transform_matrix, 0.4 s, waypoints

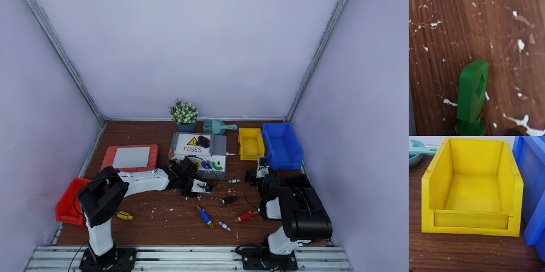R 357 -312 76, 95 0 -31, 0 -100 3, 91. L 274 -32 21, 17 -47 -87, -93 21 -29, 41. Camera -117 -69 877, 64 1 -77, 0 -100 -1
right matrix: 0.311 0.005 0.950 0.357 0.026 -1.000 -0.004 -0.312 0.950 0.026 -0.311 0.076; gripper: 0.091
left matrix: -0.319 -0.933 0.165 0.274 -0.858 0.210 -0.469 -0.032 0.403 -0.291 -0.868 0.021; gripper: 0.041

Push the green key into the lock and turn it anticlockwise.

left matrix: -0.324 -0.929 0.179 0.282 -0.856 0.207 -0.474 -0.040 0.403 -0.306 -0.862 0.018; gripper: 0.040
